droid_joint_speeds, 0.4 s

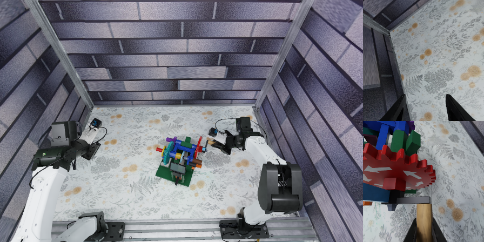R joints -1 90 60 -34 -39 -67, 353 -210 142, 36 62 -70, 93 -34 17, 18. L joints 6 60 68 -55 0 35, 285 335 272, 67 7 -74, -35 -85 -39, 56. Camera -115 -36 903, 63 -1 -78, -2 -100 0

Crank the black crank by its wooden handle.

[0.03, -0.18, -0.07, -0.05, 0.02, 0.06, 1.00, 0.00, 0.00, 0.00, 0.00, 0.00, 0.00, 0.42]
